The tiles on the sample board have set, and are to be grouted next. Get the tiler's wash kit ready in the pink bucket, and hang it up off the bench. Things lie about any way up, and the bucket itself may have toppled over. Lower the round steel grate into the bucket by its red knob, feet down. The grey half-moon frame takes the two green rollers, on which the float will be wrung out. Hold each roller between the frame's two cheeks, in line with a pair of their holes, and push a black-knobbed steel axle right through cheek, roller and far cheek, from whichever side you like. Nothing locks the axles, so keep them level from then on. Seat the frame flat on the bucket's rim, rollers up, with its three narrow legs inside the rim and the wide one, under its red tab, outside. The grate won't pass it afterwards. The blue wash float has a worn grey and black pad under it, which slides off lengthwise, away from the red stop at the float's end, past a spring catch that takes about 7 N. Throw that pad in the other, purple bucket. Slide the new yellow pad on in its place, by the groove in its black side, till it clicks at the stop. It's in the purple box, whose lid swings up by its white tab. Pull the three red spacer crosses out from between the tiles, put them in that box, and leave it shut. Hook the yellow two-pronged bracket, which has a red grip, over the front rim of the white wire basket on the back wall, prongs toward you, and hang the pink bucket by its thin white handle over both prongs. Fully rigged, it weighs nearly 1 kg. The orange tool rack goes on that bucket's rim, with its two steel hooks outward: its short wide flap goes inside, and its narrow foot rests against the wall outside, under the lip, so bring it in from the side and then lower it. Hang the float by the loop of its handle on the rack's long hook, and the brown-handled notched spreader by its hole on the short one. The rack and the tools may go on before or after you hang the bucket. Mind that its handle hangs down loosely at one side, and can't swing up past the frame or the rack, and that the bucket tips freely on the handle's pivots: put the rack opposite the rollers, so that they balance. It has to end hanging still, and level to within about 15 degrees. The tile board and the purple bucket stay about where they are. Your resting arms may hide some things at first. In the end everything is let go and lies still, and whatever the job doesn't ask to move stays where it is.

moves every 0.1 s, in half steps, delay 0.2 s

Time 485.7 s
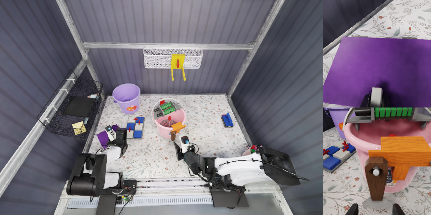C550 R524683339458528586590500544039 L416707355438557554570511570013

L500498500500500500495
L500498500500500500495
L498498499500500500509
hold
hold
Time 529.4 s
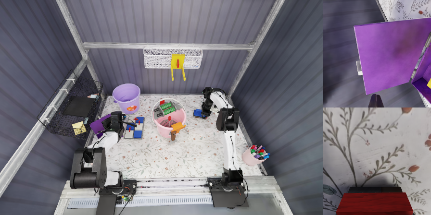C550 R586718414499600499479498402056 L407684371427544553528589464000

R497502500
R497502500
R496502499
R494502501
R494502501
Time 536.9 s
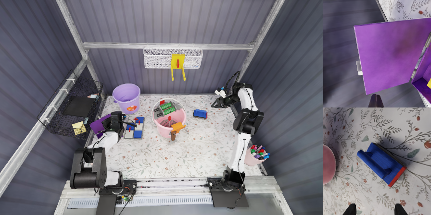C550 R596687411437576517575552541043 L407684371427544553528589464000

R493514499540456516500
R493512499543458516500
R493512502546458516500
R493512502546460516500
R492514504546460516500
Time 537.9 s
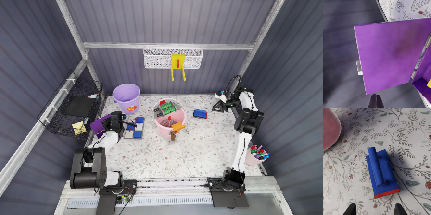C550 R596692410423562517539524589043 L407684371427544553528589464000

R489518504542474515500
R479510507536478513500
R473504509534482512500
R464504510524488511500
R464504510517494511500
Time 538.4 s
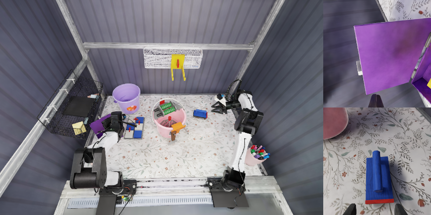C550 R595694411419555518524503597043 L407684371427544553528589464000

R466490514517496508500
R469480514514496508500
R475470513512498507500
R481472511509500507500
R484478508505500509500
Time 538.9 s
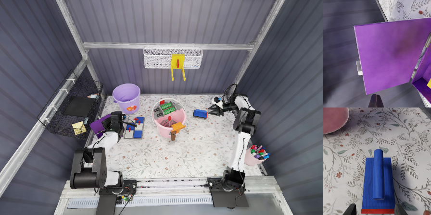C550 R591700412417554517520500598043 L407684371427544553528589464000

R485482503503500510500
R485482503503500510500
R486482502503500510500
R486482502501500508500
R484482500500500510500
R484482500500500510500
R484482500501500508500
R486482502501500508500
R484482500500500510500
R484482500500500510500
R484482500500500510500
R484482500500500510500
R484482500500500510500
R487484500501500508500
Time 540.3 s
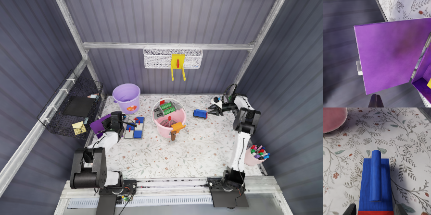C550 R591700412417553518520499598043 L407684371427544553528589464000

R492488501
R497492500
R498494499
R498494499
R500496500
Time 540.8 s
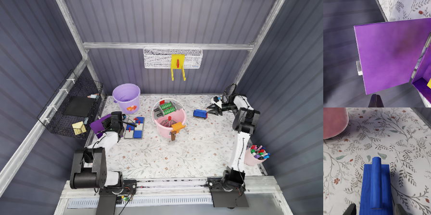C550 R589699412415550518520499598043 L407684371427544553528589464000

R500496500
R500496500
R500496500
R500496500
R500496500
R500496500
R500496500
R494500501
R489504501
R478514506
R467520510
R463518514
R466512517507502498500
R478500518510502497500
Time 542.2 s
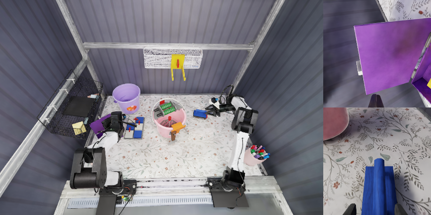C550 R585703412415550516520503598043 L407684371427544553528589464000

R485492519511502499500
R488488519511502499500
R489490514508502499500
R490490510508502499500
R490488510508502499500
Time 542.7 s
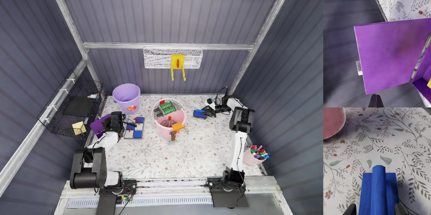C550 R580707414415550516520503598043 L407684371427544553528589464000

R489488511510502497500
R490486513510500497500
R493484512510500497500
R494486511508500499500
R500484510508500499500
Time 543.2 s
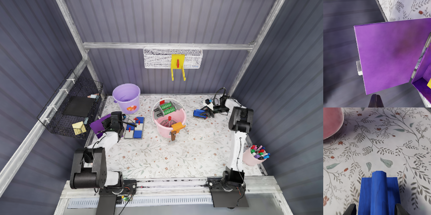C550 R577709414415550516520503598043 L407684371427544553528589464000

R501484508508500499500
R502484507508500499500
R502486507508500499500
R501484508508500499500
R502486507508500499500
R501486506508500499500
R501486506508500499500
R501484506507500498500
R501484506507500498500
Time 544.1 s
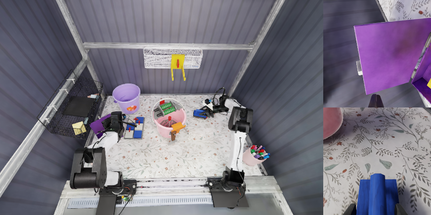C550 R576709415415550517520502598043 L407684371427544553528589464000

R501484506507500498500
R501484506507500498500
R501484506507500498500
R501484506507500498500
R501484506507500498500
R502490504
hold
R501504498
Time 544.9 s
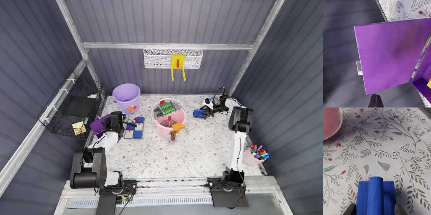C550 R576706416415550518520499598043 L407684371427544553528589464000

R501506498
R501506498
R501506498
R501506498
R501506498499500502460 L507494498500502497540
R501506498499500502460 L514490495501506496540
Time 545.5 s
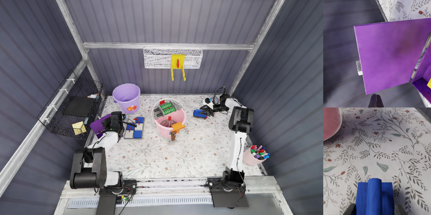C550 R576706416415550518520498598043 L407684371427544553528589464000

R501496498500500500480 L533478490503518490540
R502488501500500500486 L551468487507526485535
R502466501500500500486 L568466477506536479527
R502446501500500500486 L578474472503544477510
R496416502506500499490 L584484467499548476500
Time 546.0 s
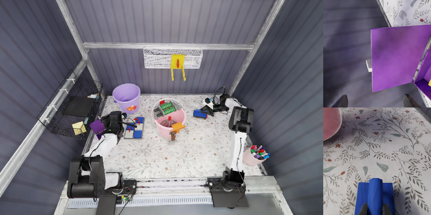C550 R576706415415550518520499598016 L411677370433543561528590468068

R490394503510498500490 L587488467497550475500
R480388500514496501490 L583492471496548476500
R472392501517494501490 L577496474495544481500
R468408495516494502490 L570496479494538482500
R465412493518494504490 L567492479495536483500
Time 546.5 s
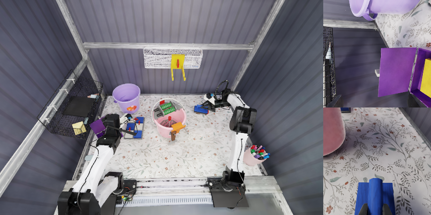C550 R575691416415550520519493598016 L425667365457543579532589468073

R465412493521492506490 L564486479498536483500
R462406493523492506490 L563476481502536481500
R457408489525490507490 L566470481505536481500
R454410487525490507490 L568468482505536481500
R453410486527488508490 L569470480502536481500
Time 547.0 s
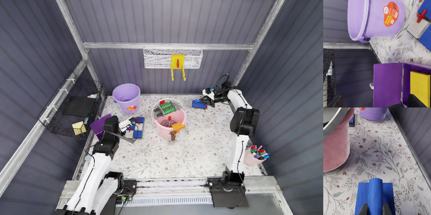C550 R567675414414547521514482597016 L435664361478545587533587463073

R454414481527488508490 L566470481502536481500
R452420477525486510490 L567470479502536481500
R452422477525486510490 L567470476503536480500
R465446486519490508490 L552478482502528484500
R465450483519488508490 L549476483502528484500
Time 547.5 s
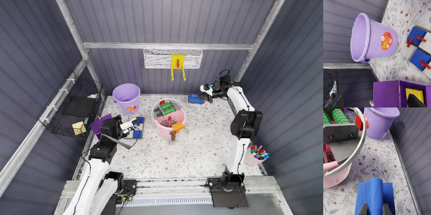C550 R558659410412542521507467594016 L446658358500542591533585460073

R462450478521488509490 L555474482502530484500
R453440473524484509490 L563464478504534482500
R463450479522488507490 L549472483504526485500
R460444476524486509490 L549468483505526484500
R460444474527484508490 L552462482508528483500
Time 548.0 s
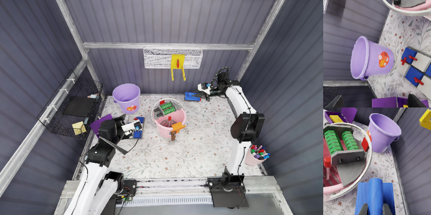C550 R549649404409537518501458591016 L455653355518538591534584458073

R449442465528480509490 L562452480510534480500
R441442456530476511490 L564448477510536480500
R440444450531476512490 L564446477512536479500
R441448452531476512490 L565446475513536480500
R443454450531476512490 L563448475512534481500
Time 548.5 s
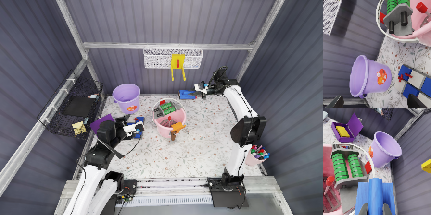C550 R538638395405531511492446584016 L464647351537531587534583456073

R441458452531474512490 L560448476512534481500
R443464450531474512490 L556448478512532481500
R442470447530472513490 L550452478509528482500
R443478443527472514490 L546454480508526483500
R443480443527472514490 L542458482508524486500
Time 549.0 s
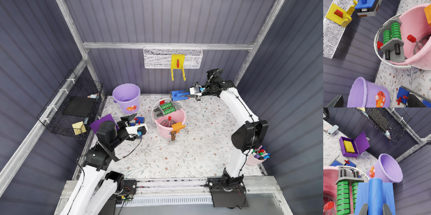C550 R526631384403525500483435575016 L473642348553524581533582454073

R444486441526470515490 L533464487507520488500
R444490441526470515490 L527472488506516489500
R450494443522472514490 L522476492505514491500
R453500443520472513490 L518484494502510494500
R458502447519474515490 L512490494500508497500
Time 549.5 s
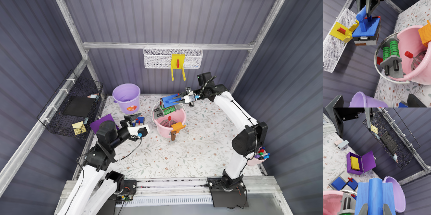C550 R514630370403519483474428564016 L478638345563518576534582453073

R463504453517476514490 L511496496497508498500
R473502469514484511490 L508496496497506498500
R480500477513486510490 L508496496497506498500
R485502480511488509490 L507494498
R485504480511488509490 L505494497
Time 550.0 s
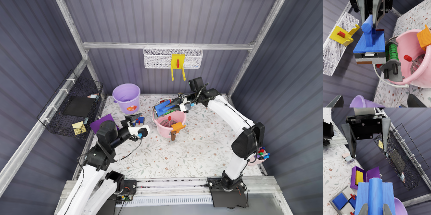C550 R506632359406516470469424556016 L479637345565517574533581452073

R485506483508490509490 L505494497
R488506486507492508490 L505494497
R490502490507494508490 L505494497
R491496493507494508490 L505494497
R490498490505494507490 L504494498
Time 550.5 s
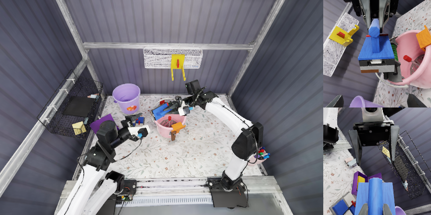C550 R504634355408515464467422553016 L480637345565517574533581452073

R490500490505492507490 L505494497
R492500494503494505490 L504494498
R496498499505496504490 L504494498
R498500503505498504490 L505494497
R498500506505498504490 L505494497
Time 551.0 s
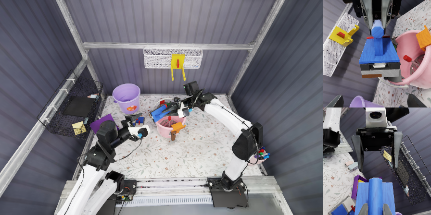C550 R502634352409514461466421552016 L480637345565517574533581452073

R498498506505498504490 L504494498
R498498506505498504490 L504494498
R497498508505498504490 L504494498
R497496508506500505490 L505494497
R497496508506500505490 L504494498
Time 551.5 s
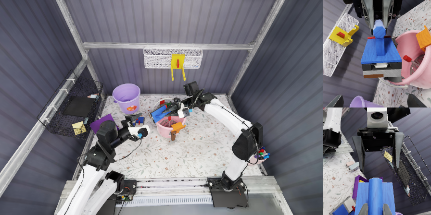C550 R503634351409514461466422552016 L480637345565517574533581452073

R497496508506500505490 L504494498
R497498508 L504494498
R498498506 L505494497
R498498506 L504494498
R498498506 L504494498
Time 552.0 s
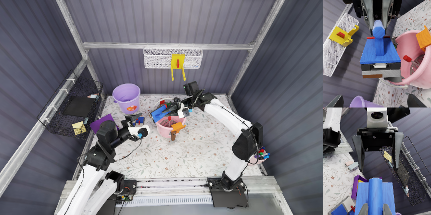C550 R503634352409514461466421551016 L480637345565517574533581452073

R498498506 L504494498
R498498506 L505494497
R498498506 L505494497
R498498506 L504496498
R499500504 L504498498
L504498498
L504498498
hold
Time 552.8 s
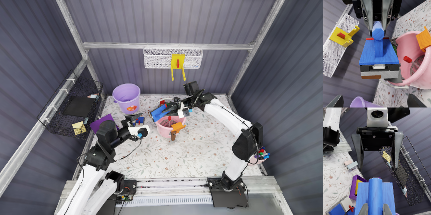C550 R502634352409513461467420550016 L480637345565517574533581452073

L506500502
L509500505
L517502514
R499502504 L525502520500502497500
R498502503 L529500528
R498502503 L528498532504498495500
R498502503 L516496525504496495500
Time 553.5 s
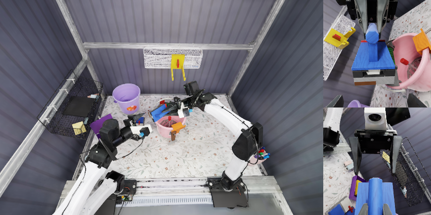C550 R502633352409513461467419550016 L483639346568519571532580449073

R500502503 L514496524504496495500
R500504503 L514498521504496495500
R500504503 L514502518
L512502517
L509506517
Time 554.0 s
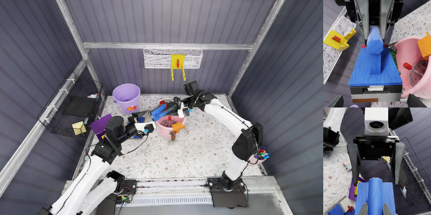C550 R502633352409513461468419549016 L487638350568517571533580450073

R499504502 L510508516
R499504502 L510508516
L512508514
L509506512
R499504502 L507502508
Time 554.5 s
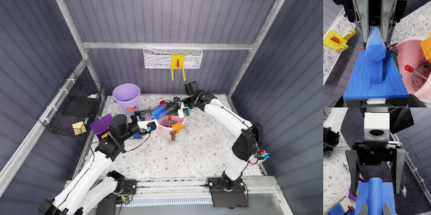C550 R502633352409513461468419549016 L489640353567518572533579449073

L504502508
R499504502 L503504505
R499504502 L502504504
R499504502 L502504504
R499504502 L503504502
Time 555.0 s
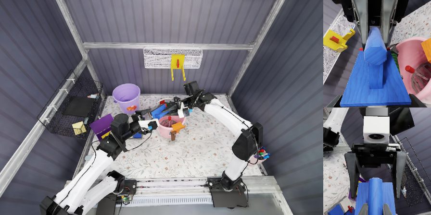C550 R502633352409513461468419549016 L490640354567518572533580449073

R500504503 L503504502
R500504503 L502504504
R499504502 L502504504
L502504504
L502504504
R500504503 L502504504
R500504503 L502504504
L502504501
L500506500
L500506500
L500506500
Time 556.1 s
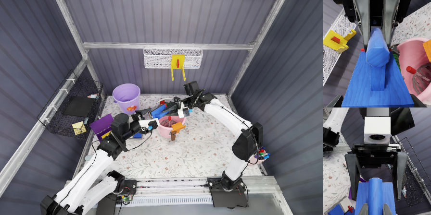C550 R502633352409513461468419549016 L490640355567517572534580450073

L500504500
L500504500
L500504500
L500504500
L500504500500500500460
L500504500500500500460
L500504500500500500460
L500504500500500500460
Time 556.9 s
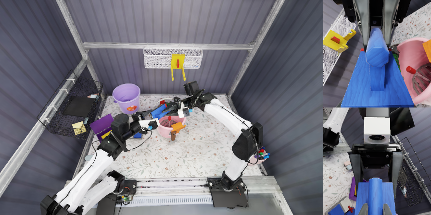C550 R502633352409513461467419550016 L490640355567517572534580450055

L500502500500500500460
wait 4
L498500499
L497500498
R500498503 L492500497
R502500504 L489498494
R503498505 L487498490
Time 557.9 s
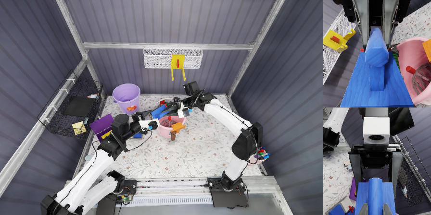C550 R502634352409513461467420550016 L490640355567517572534580450055

R503496505 L485494486
R503496505 L484494485
R504498508 L482494484
R507500511 L482496481
R510500513 L479496481
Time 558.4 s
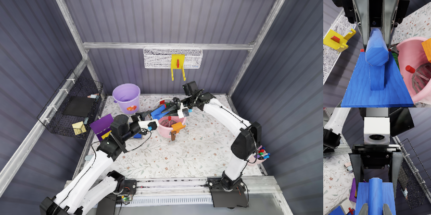C550 R502634351410513459466420549016 L490640354567517572534580450055

R512500517 L479494481
R514500521501506498490 L476494481
R514502524503508500490 L476494481
R516502528504510498490 L474494482
R518504532504512498490 L472496483
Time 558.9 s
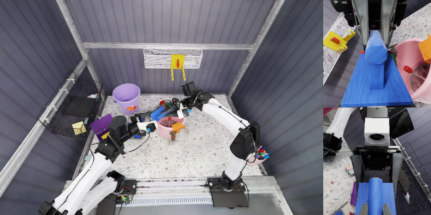C550 R501633349411511456465420550016 L489640351569516571534579449055

R520504533505512497490 L470496484498494503490
R522506537504514495490 L468498483498494503490
R522506540504514495490 L468498483498494503490
R525508543504516495490 L465498480498494503490
R527508547507518495490 L463500479498492503490
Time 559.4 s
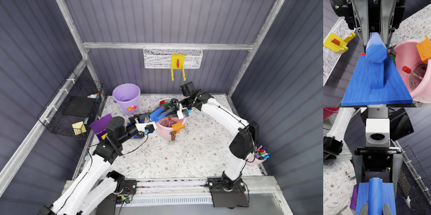C550 R500633348412510453465420549016 L488639349570516570533579449055

R530510549507518495490 L459500475496492505490
R532512553506520492490 L453500473496490505490
R533512559506522492490 L446500468495490506490
R537514562506524492490 L441500462495490506490
R543516569507528491490 L438500459493488505490
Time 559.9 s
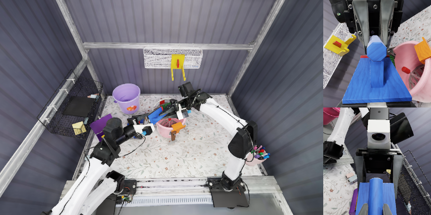C550 R499632346414508449464420548016 L486638347572514568533580449055

R549516577507530491490 L435498457493486505490
R553516585507532491490 L432498457492482504490
R558516588506534489490 L431498459492482504490
R500500500500500500490 L500500500500500500490
R500500500500500500490 L500500500500500500490
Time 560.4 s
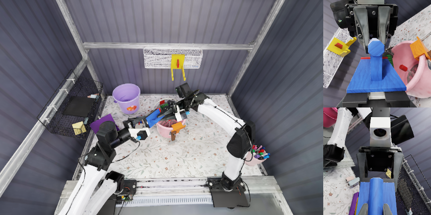C550 R497633344416507447464419547016 L483637342573514567531581450056

R499496494 L513502515
R498496496 L505496514
R498496493 L504496511
R500490490 L502490504
R500490487 L502490501
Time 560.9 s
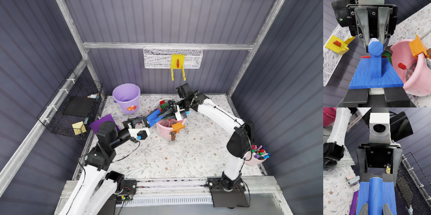C550 R497634346415507448465419547016 L482638342572515568531580449055

R500490487 L501494496503502500490
R501490486 L499494492
R501490486 L499494492
R501490486 L501494493
R500490487 L501494493
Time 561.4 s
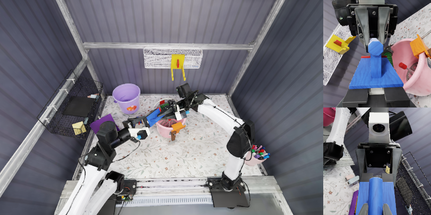C550 R497634346415506448465419548016 L482638343572515568532580449055

R500490487 L501494493
R501490488 L501494493
R501490488 L501494493
R503490487 L501494493
R503490487 L501494493
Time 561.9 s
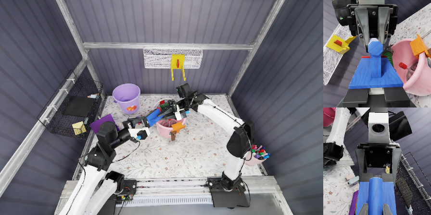C550 R497634346415506448465420548016 L482638343572514568532580450055

R503490487 L501494493
R501490488 L502494494
R501492488 L501494496
R502494491 L502496497
R502494491 L501498498
R502494491
R502494491
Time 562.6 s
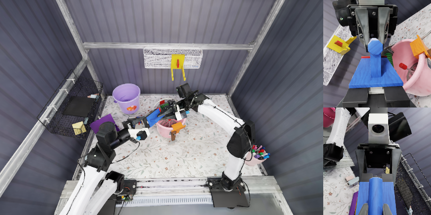C550 R497633345415506447465419548016 L482638342572514568532580450055

R501494493 L502498497
R501494493 L502498497
R501496493
R499496494
R499496494
R499496494
R499496494
